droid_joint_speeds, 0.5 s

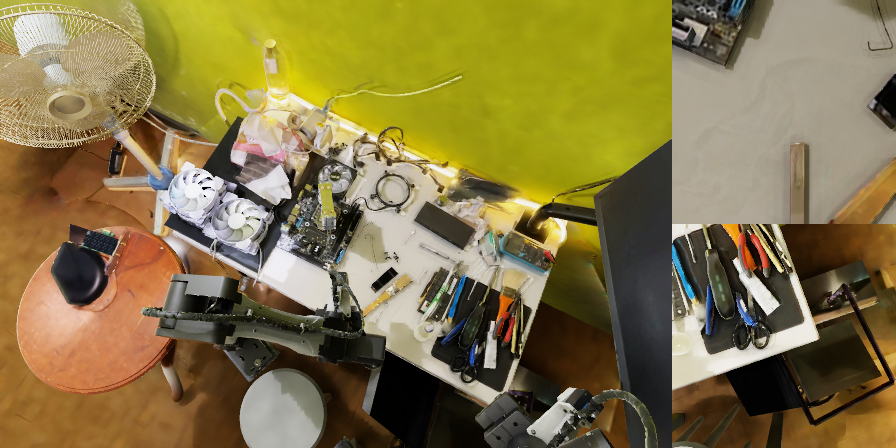R joints -13 76 97 -84 -7 -11, 272 -262 313, 47 2 -88, 0 -100 -2, 93. L joints -52 88 45 -44 -34 -95, 225 85 53, 46 30 -83, 67 -73 11, 27. Camera 102 -20 1020, 24 26 -93, 73 -68 0

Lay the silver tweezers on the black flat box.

[0.00, 0.00, 0.00, 0.00, 0.00, 0.00, 0.00, 0.00, 0.29, 0.08, -0.01, 0.00, 0.01, 0.72]
